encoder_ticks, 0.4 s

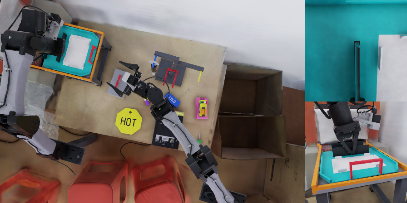R joints 51 154 127 35 -25 2, 403 211 210, 24 96 11, 97 -24 0, 92. L joints 9 119 121 -77 2 6, 450 463 187, 25 1 -97, 3 -100 0, 3. Camera 290 26 1010, 6 2 -100, 28 -96 0
2632,3795,3487,2441,1761,2073,92,2147,3398,3421,1175,2073,2117,3

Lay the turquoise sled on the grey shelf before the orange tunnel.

2632,3795,3487,2441,1761,2073,92,2147,3407,3446,1156,2074,2117,22
